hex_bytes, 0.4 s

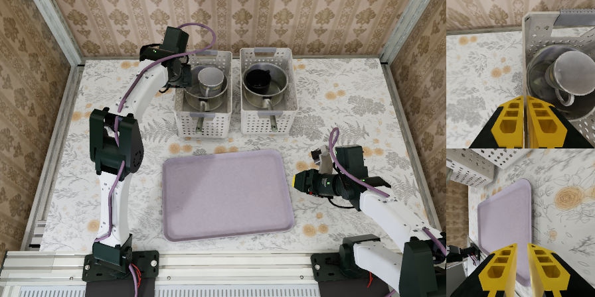R 208 890 376, -63 70 34, 76 64 8, 15. L -143 818 692, 0 86 50, 100 1 -2, 3. Camera 956, 0 88 48, 100 0 0

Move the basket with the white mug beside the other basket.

800800800800800800D8380180C80A7FF8067F7FFF
